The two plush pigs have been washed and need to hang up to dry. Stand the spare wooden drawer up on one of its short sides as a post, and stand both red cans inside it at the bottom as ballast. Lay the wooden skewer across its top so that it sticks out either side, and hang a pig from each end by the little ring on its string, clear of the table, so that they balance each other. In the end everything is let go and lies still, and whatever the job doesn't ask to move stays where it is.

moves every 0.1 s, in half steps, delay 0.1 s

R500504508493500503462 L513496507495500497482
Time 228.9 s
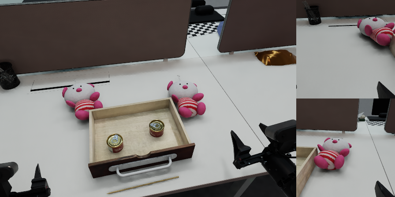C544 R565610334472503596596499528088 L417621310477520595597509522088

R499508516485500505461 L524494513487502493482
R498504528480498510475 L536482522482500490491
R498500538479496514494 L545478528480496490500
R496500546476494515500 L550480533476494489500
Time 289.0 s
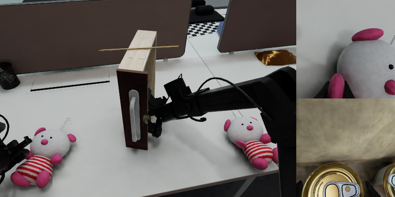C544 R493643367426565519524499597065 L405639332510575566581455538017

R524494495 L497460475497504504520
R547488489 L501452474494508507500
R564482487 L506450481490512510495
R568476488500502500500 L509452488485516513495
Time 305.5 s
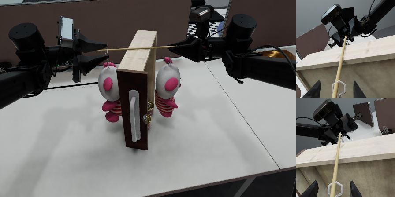C544 R513572374400496491490532594035 L472573371599495514515537408034

R516502503500506500500 L484502499498494500500
R532502505500512500500 L470502498498490500500
R546500505500516500500 L452498496502484500500
R549494508502520500500 L450494496504482499500
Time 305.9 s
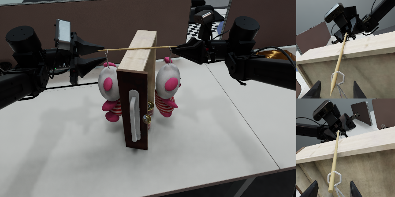C544 R516573375400496495494534594035 L468574370598495518518535408034

R537496508502516500500 L462494496504484499500
R529496506502512500500 L472494496502486500500
R526498503502512500500 L474494497502488500500
R526496503502512500500 L474496497502490500500
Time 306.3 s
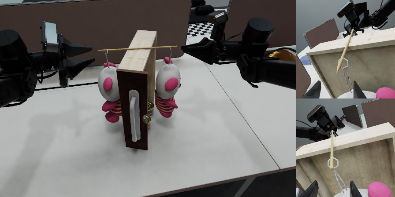C544 R523574376400496503502534594035 L461574369596495526526536410034

R522494504504510501500 L478498499500492500500
R514496503502506500500 L488494500502494498500
R512496502502506500500 L488494500502494498500
R514494503502508500500 L486496499502492500500
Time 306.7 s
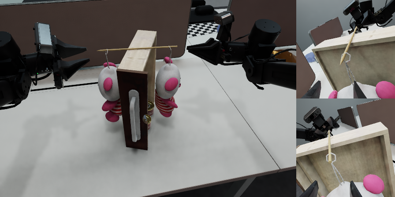C544 R527574376400496507506534594035 L458574369595495530530536412034

R518496504502508500500 L482496498500492500500
R518496504502508500500 L482496498502492500500
R512496502502506500500 L488496500
R506494501 L496494499
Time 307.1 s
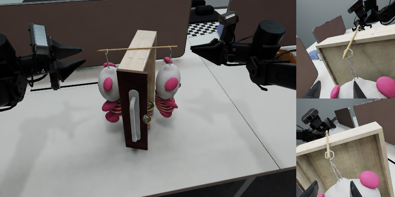C544 R529574377401496510508534594035 L455574369594495533533535412034

R502494500 L498494500
R502496500 L498496500
R502496500 L500496500
R502494500 L500496500
R502496500 L500496500
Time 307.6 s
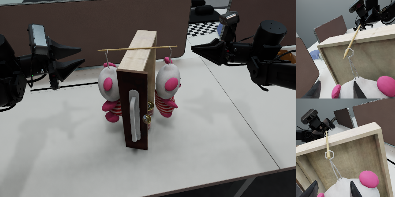C544 R530574377401496511509534594035 L455574369594495534534536413034

hold
hold
hold
hold
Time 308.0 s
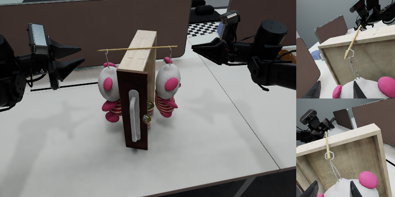C544 R530573377401496512510533594035 L455574369594495535534537413034

hold
hold
hold
hold
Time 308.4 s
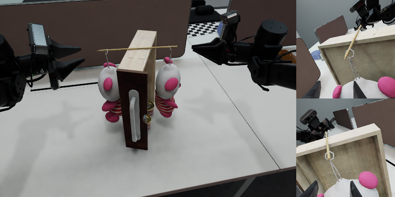C544 R530573377401496512510533594035 L455574369594495535534537413034

hold
hold
hold
hold
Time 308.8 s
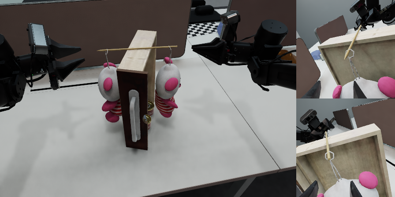C544 R530573377401496512510533594035 L455574369594495535534537413034

hold
hold
hold
hold
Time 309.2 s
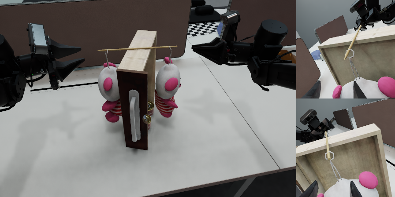C544 R530573377401496512510533594035 L455574369594495535534537413034

done
